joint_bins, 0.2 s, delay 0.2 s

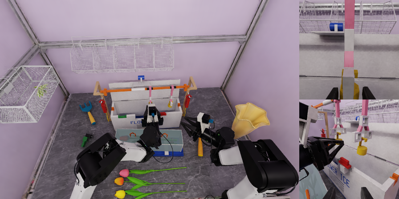R joints 0 95 21 82 -52 6, 344 -177 187, 62 78 9, 78 -62 0, 35. L joints -52 123 65 73 -53 12, 424 -16 204, 99 4 14, 4 -100 1, 33. Camera -62 11 809, 67 -3 -74, -5 -100 -1

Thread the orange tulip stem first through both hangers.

128 128 128 128 128 128 100 123 125 122 133 124 130 91
